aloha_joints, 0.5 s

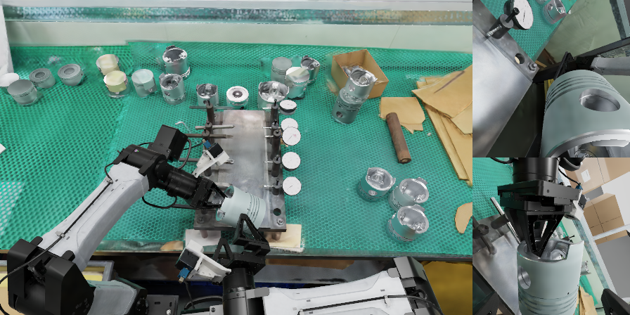R joints 97 107 95 -77 78 28, 123 59 280, 97 12 -20, 23 -46 86, 94. L joints -20 80 67 -60 59 10, 208 79 239, -15 -85 -50, -56 -34 75, 12. Camera -82 47 857, 56 1 -83, 2 -100 0
[-0.351, 1.400, 1.175, -1.050, 1.027, 0.174, 0.13, 1.690, 1.872, 1.654, -1.345, 1.369, 0.491, 0.99]

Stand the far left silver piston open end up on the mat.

[-0.351, 1.400, 1.175, -1.049, 1.027, 0.174, 0.00, 1.691, 1.876, 1.651, -1.338, 1.356, 0.502, 1.00]
